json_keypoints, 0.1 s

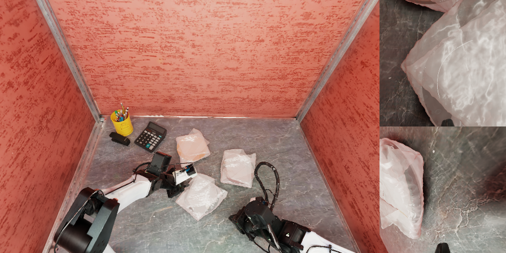R 174 -108 60, 43 49 -76, -50 -57 -65, 0. L 304 67 66, 20 -68 -71, -96 -28 0, 0. Camera -64 66 870, 65 -1 -76, 0 -100 2
{"right": {"points": [122.3, -166.9, 151.1, 178.9, -102.4, 66.6, 168.9, -113.8, 53.6]}, "left": {"points": [279.7, 148.4, 150.5, 294.2, 64.3, 65.6, 313.3, 70.0, 65.5]}}

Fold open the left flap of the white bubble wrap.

{"right": {"points": [133.6, -148.3, 174.9, 192.0, -82.5, 92.8, 182.1, -93.6, 79.3]}, "left": {"points": [282.9, 146.0, 126.6, 297.7, 61.6, 41.9, 316.9, 67.3, 42.0]}}
